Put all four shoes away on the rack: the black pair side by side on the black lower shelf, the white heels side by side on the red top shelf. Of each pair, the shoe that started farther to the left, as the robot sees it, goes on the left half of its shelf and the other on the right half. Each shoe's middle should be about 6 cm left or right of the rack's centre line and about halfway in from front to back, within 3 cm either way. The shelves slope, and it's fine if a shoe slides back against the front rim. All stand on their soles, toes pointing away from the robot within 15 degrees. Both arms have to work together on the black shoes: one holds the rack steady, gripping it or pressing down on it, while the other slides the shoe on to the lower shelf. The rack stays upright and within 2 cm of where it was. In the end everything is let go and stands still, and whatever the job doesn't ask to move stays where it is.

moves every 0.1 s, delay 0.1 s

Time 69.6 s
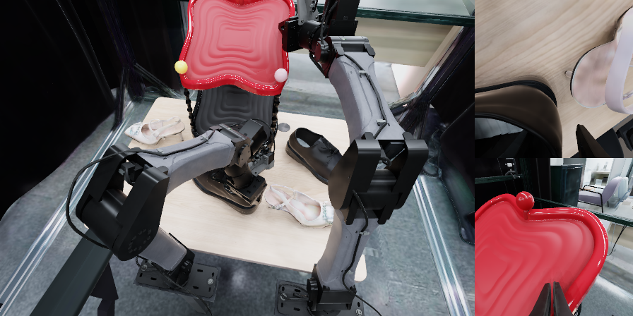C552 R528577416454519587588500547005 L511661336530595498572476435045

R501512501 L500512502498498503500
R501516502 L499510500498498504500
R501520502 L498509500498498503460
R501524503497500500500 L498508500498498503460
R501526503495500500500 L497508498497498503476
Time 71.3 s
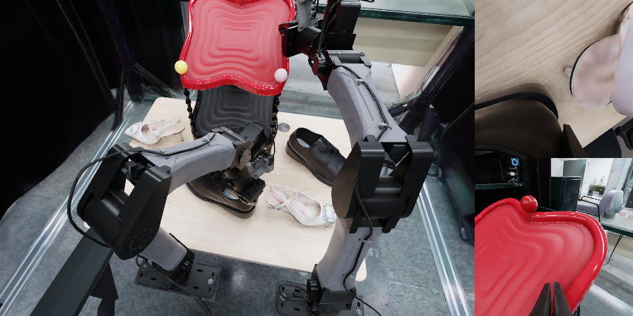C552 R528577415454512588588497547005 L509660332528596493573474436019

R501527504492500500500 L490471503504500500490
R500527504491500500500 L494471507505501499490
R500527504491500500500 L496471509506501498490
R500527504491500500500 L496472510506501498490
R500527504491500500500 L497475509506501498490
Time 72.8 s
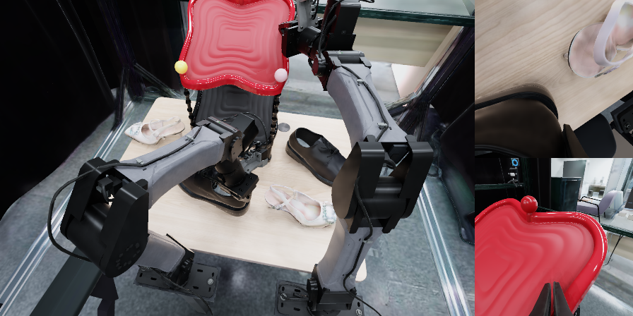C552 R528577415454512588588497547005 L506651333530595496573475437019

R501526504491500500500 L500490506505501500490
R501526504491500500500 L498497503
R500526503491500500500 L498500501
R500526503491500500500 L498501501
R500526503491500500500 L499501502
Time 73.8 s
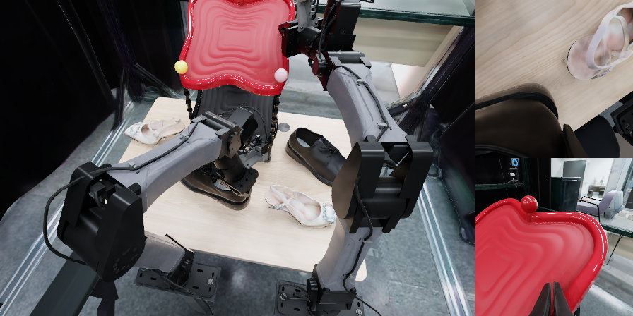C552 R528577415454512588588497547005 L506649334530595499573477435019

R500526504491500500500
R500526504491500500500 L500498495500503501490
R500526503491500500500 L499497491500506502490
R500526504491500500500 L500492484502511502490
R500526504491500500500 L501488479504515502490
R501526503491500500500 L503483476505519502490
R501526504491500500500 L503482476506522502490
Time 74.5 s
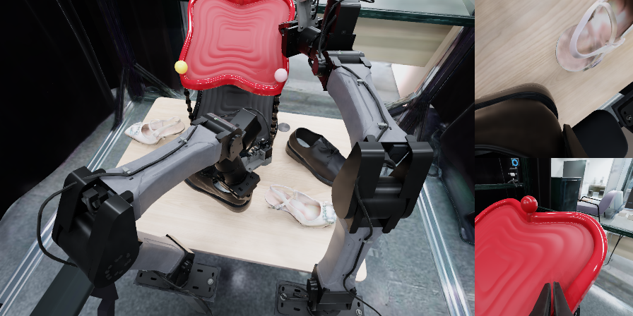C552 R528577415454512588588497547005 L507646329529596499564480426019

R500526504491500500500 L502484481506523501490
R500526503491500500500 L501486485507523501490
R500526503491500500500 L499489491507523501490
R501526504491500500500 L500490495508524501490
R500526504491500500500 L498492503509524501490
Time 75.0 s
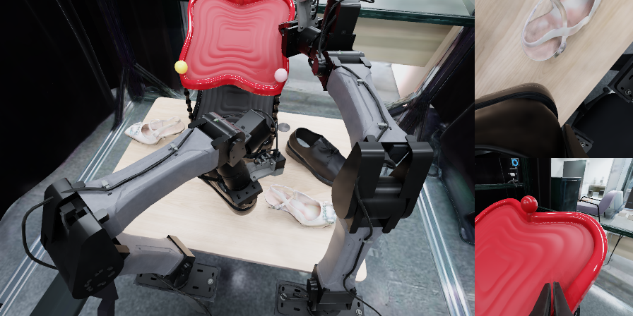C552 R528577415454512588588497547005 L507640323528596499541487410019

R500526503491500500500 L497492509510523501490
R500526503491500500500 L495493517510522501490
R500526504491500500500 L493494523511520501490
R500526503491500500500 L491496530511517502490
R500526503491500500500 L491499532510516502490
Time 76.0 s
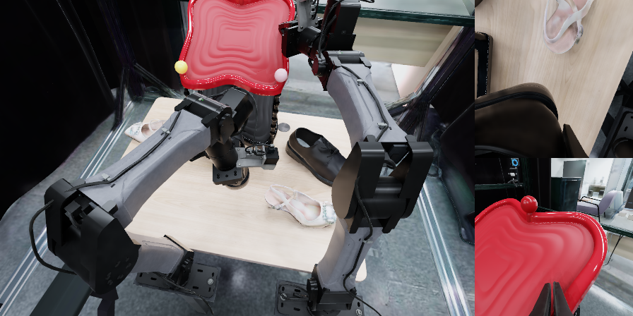C552 R528577415454512588588497547005 L498635337524597509504508400019

R500526504491500500500 L494497542513514500490
R500526503491500500500 L492495547515516500490
R500526504491500500500 L491493552517517499490
R501526504491500500500 L490490557518517499490
R501526504491500500500 L491489556519516499490
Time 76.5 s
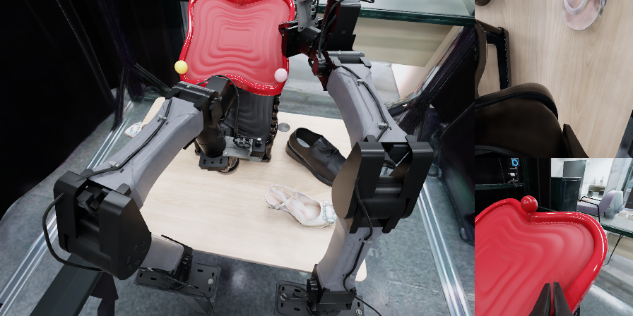C552 R528577415454512588588497547005 L490634348521597515489518402019

R500526503491500500500 L496490548516514498490
R500526503491500500500 L497491541515512498490
R500526503491500500500 L497492537513509498490
R500526504491500500500 L497492536512507498490
R500526504491500500500 L499492534512506497490
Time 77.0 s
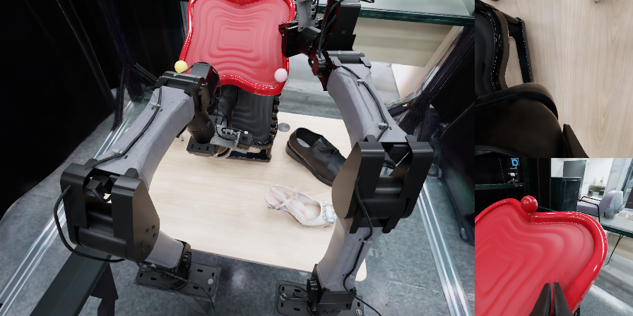C552 R528577415454512588588497547005 L484632357519596522477526406019

R500526504491500500500 L500492532511504497490
R501526504491500500500 L501493529510503497490
R501526503491500500500 L501493529509502497490
R501526504491500500500 L501493528509502497490
R500526504491500500500 L502494526509502496490
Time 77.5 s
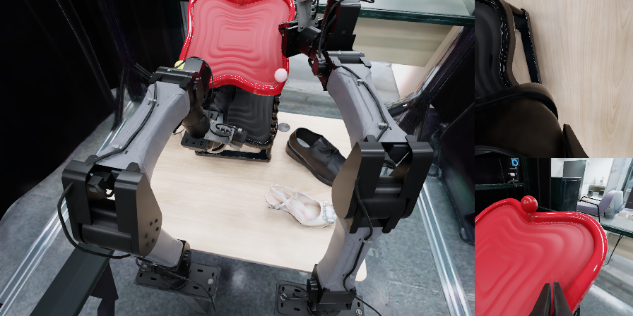C552 R528577415454512588588497547005 L481631361518595524474528408019

R500526503491500500500 L502495525508500496490
R500526503491500500500 L501495525508499496490
R500526504491500500500 L503495524507499496490
R500526504491500500500 L504495523507499496490
R500526503491500500500 L506496522507500495490
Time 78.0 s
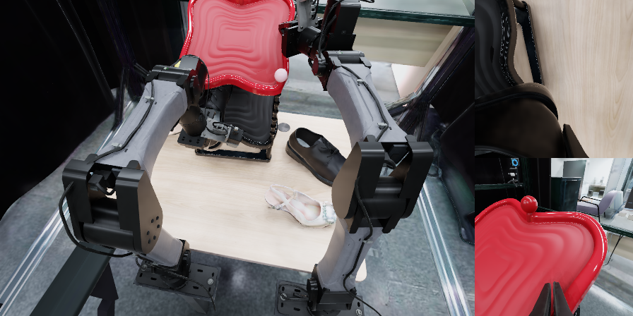C552 R528577415454512588588497547005 L479631362516595525474529408019

R500526504491500500500 L507496521507500495490
R500526504491500500500 L507496521507500495490
R500526504491500500500 L507496521507500495490
R501526504491500500500 L507496520507500495490
R501526503491500500500 L507495517507501495490
R500526503491500500500 L508495513506501495490
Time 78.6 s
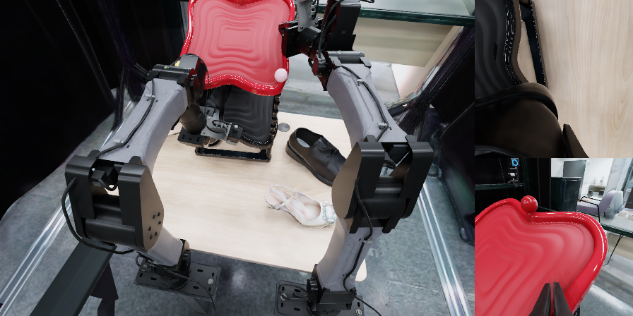C552 R528577415454512588588497547005 L479631365517595528475531408019

R500526504491500500500 L507495509504501496490
R500526504491500500500 L505497505502501497490
R501526504491500500500 L503498502
R500526504491500500500 L501500500
R500526504491500500500
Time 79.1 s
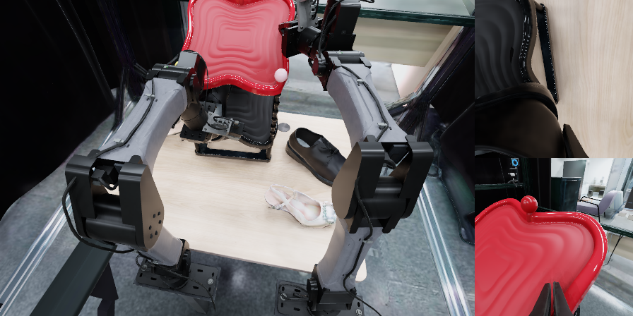C552 R528577415454512588588497547005 L481630367521593531475536410019

R500526503491500500500
R501526504491500500500
R501526504491500500500
R500526504491500500500
R500526503491500500500 L500500502501500501490
R500526504491500500500 L500499504502500500490
R500526504491500500500 L501499507503500500490
R500526503491500500500 L501499510505500500490
R500526504491500500500 L501499511505500500490
R500526504491500500500 L501499512505500500490
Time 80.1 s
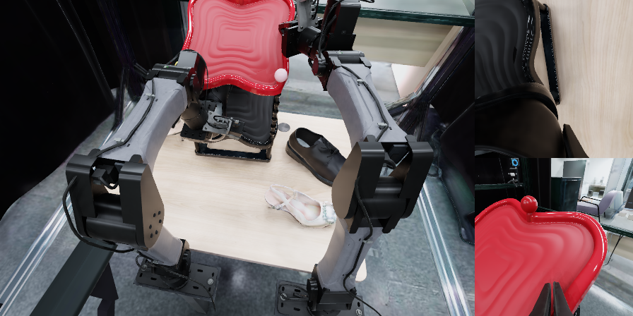C552 R528577415454512588588497547005 L481629369521592534476539411019

R500526504491500500500 L501500512505500500490
R500526504491500500500 L501501512505500500490
R501526504491500500500 L501501510505500500490
R501526504491500500500 L500501510505500500490
R501526504491500500500 L500503510504500500490
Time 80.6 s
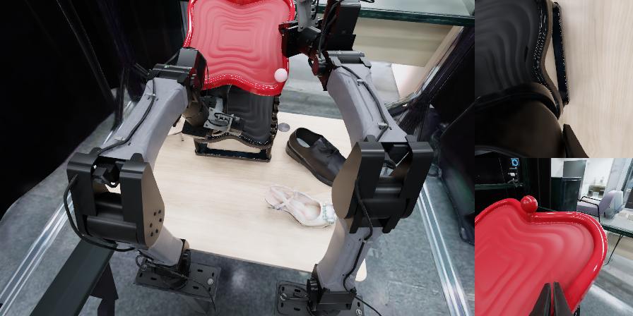C552 R528577415454512588588497547005 L482628373522590539476543413019

R500526504491500500500 L500504510504500500490
R500526503491500500500 L501505511504500500490
R500526504491500500500 L501506511505500500490
R500526504491500500500 L501506511505500500490
R500526504491500500500 L501508511505500500490
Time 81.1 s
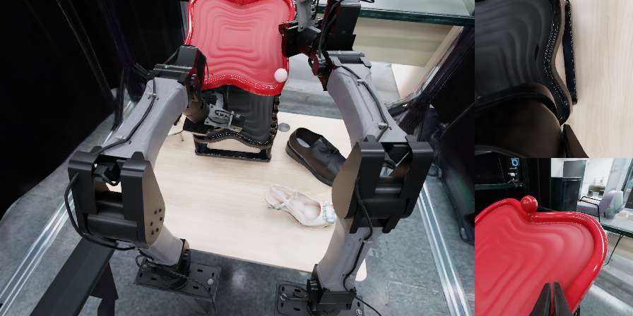C552 R528577415454512588588497547005 L482627377523587544476548416019

R500526504491500500500 L501510510504500501490
R500526504491500500500 L500512509503500501490
R500526504491500500500 L500514509503500501490
R501526504491500500500 L500515508
R501526504491500500500 L500515507
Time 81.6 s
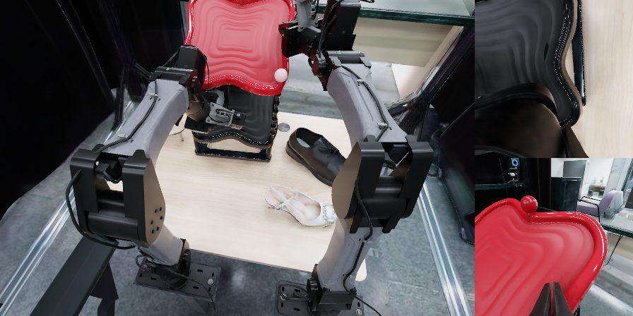C552 R528577415454512588588497547005 L483628380523585547476552418019

R501526504491500500500 L500515506
R500526503491500500500 L499516505
R500526504491500500500 L499515503
R500526504491500500500 L499515501
R500526504491500500500 L498514500
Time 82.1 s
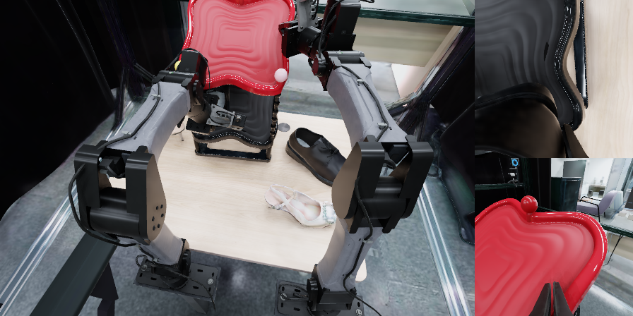C552 R528577415454512588588497547005 L483631381523585547476552418019

R500526504491500500500 L498513499
R500526504491500500500 L499511499
R500526504491500500500 L499508500
R501526504491500500500 L499506500
R500526504491500500500 L499506500
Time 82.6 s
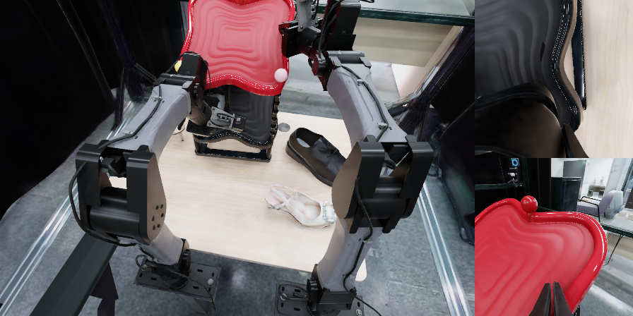C552 R528577415454512588588497547005 L483632381523585547476552418019

R500526504491500500500 L498507500
R500526504491500500500 L499506499
R501526504491500500500 L499502500
R501526504491500500500
R500526503491500500500 L499497501
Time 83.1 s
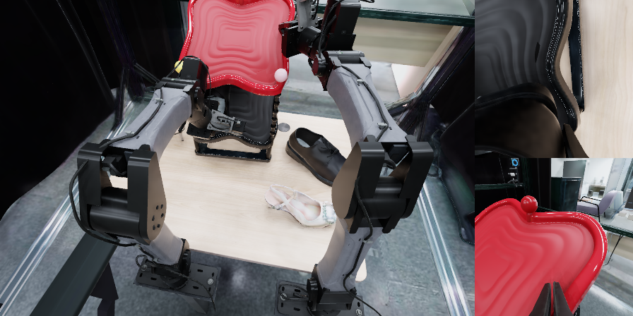C552 R528577415454512588588497547005 L483635381523585547476551418019

R500526504491500500500 L499497501
R500526504491500500500 L499498499
R500526504491500500500 L499498499
R500526504491500500500 L499498499
R500526503491500500500 L499498499
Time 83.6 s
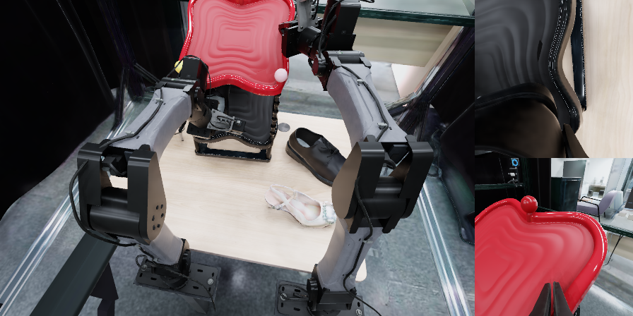C552 R528577415454512588588497547005 L483635381522585548476552418019

R500526503491500500500 L500498498
R500526504491500500500 L500498498
R501526504491500500500 L500498498
R501526504491500500500
R500526504491500500500
R500526503491500500500
R500526504491500500500
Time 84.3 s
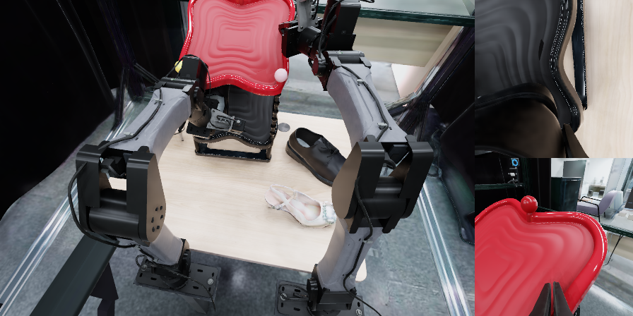C552 R528577415454512588588497547005 L482634381522585548476553419019

R501526504491500500500
R500526503491500500500
R500526504491500500500
R500526504491500500500 L500502500
R500526504491500500500 L500502501
R500526504491500500500 L500504501
R501526504491500500500 L501506502500500500490
R501526504491500500500 L501508502501500500514
R500526504491500500500 L500508503502500499510
R500526504491500500500 L499504505504500499530
R500526504491500500500 L498510497499500500520
R500525504492500500500 L498522490493500500527
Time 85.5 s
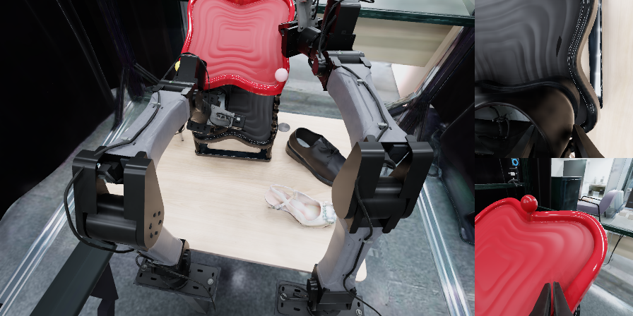C552 R528577415454512588588497547005 L483629385523578559477563426049

R500525504492500500500 L498525491493500500516
R500525504492500500500 L497521490497500500508
R501525504492500500500 L496516490501500499500
R500525503490500500500 L495510486506500498500
R500525502488500500500 L494506484510500498500
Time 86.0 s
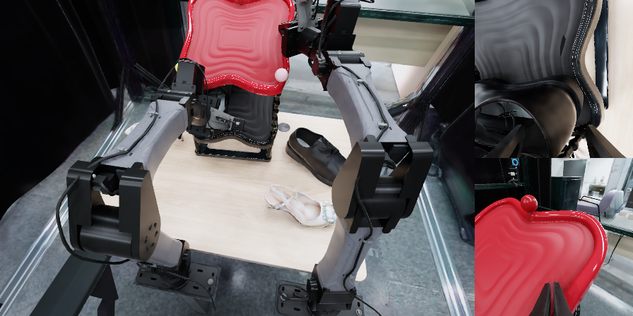C552 R528577415454512588588497547005 L482628384524571566477570433064

R500518502487500500500 L492507477510499497500
R501511501486500500500 L492507474509499497500
R502500503487501501500 L492509469503498494500
R503491503489501501500 L493510466496498492500
R510487500488505503500 L497501468489496487490
